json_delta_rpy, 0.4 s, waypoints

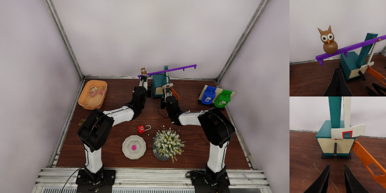R 475 -93 95, 92 9 -39, 11 -99 3, 30. L 484 49 227, 98 -17 -10, -18 -98 -1, 0. Camera -147 63 894, 62 -1 -79, 0 -100 2

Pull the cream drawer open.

{"right": {"position": {"x": 4.7, "y": 7.3, "z": 12.7}, "rotation": {"roll": 1.3, "pitch": -1.9, "yaw": 0.5}, "grip": 0.32}, "left": {"position": {"x": -0.1, "y": 0.0, "z": -0.1}}}
